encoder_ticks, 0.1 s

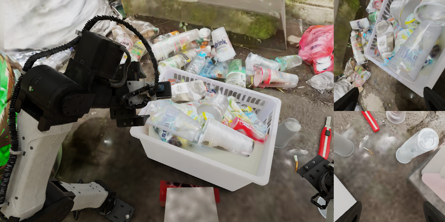R joints -10 82 89 -74 17 18, 300 -328 253, 33 -34 -88, -54 -83 12, 88. L joints -8 77 117 -91 7 56, 255 177 394, 62 -20 -76, -74 -47 -48, 93. Camera 20 -15 832, 44 24 -87, 46 -89 -1
1939,2982,3065,1208,2236,2257,88,1961,2920,3383,1014,2123,2683,93

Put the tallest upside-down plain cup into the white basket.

1951,3034,2994,1337,2436,2511,87,2059,2923,3376,1013,2128,2557,94
